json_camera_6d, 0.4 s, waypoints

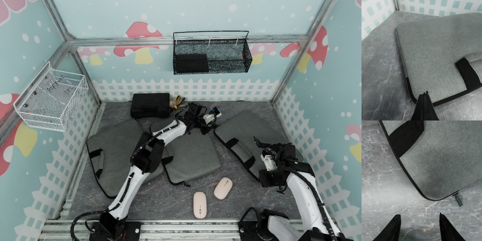R 375 261 815, 1 43 90, 100 -7 2, 48. L 187 30 1013, 83 14 53, 27 74 -62, 0. Camera 886, 0 -63 -78
{"right": {"position": [0.375, 0.261, 0.815], "rotation": [-0.072, -0.902, 0.425, 0.997, -0.069, 0.021], "gripper": 0.048}, "left": {"position": [0.187, 0.030, 1.013], "rotation": [0.484, -0.657, -0.578, 0.267, 0.740, -0.618], "gripper": 0.000}}

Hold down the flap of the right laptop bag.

{"right": {"position": [0.422, 0.242, 0.813], "rotation": [-0.479, -0.818, 0.320, 0.869, -0.390, 0.303], "gripper": 0.041}, "left": {"position": [0.187, 0.030, 1.013], "rotation": [0.484, -0.658, -0.577, 0.267, 0.739, -0.618], "gripper": 0.000}}
